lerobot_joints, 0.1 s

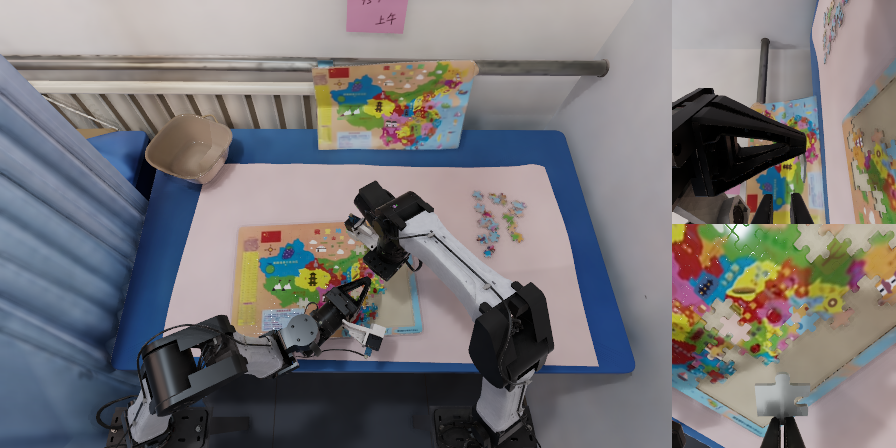R joints 31 113 96 -74 0 -15, 319 -147 109, 0 0 -100, 72 -70 -1, 4. L joints -63 124 47 77 -17 90, 280 -99 115, 69 -72 1, 1 0 -100, 12. Camera 24 -48 904, 45 1 -89, 0 -100 -2
{"right_j1.pos": 31.2, "right_j2.pos": 112.8, "right_j3.pos": 96.3, "right_j4.pos": -74.0, "right_j5.pos": -0.1, "right_j6.pos": -14.8, "right_grip.pos": 4, "left_j1.pos": -63.0, "left_j2.pos": 123.8, "left_j3.pos": 47.2, "left_j4.pos": 77.2, "left_j5.pos": -16.7, "left_j6.pos": 90.2, "left_grip.pos": 13}

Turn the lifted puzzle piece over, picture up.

{"right_j1.pos": 30.9, "right_j2.pos": 112.3, "right_j3.pos": 97.1, "right_j4.pos": -75.6, "right_j5.pos": 0.1, "right_j6.pos": -14.9, "right_grip.pos": 0, "left_j1.pos": -62.1, "left_j2.pos": 126.2, "left_j3.pos": 48.8, "left_j4.pos": 77.3, "left_j5.pos": -16.3, "left_j6.pos": 90.4, "left_grip.pos": 12}
